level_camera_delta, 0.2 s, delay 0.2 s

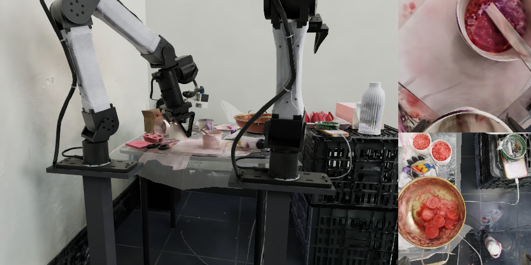R 286 -57 883, 10 89 45, 98 -2 -19, 92. L -52 189 898, 26 95 16, 51 1 -86, 64. Camera 248, 0 21 98, 100 0 0

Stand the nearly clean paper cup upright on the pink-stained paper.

R500500500 L501508498502507497498
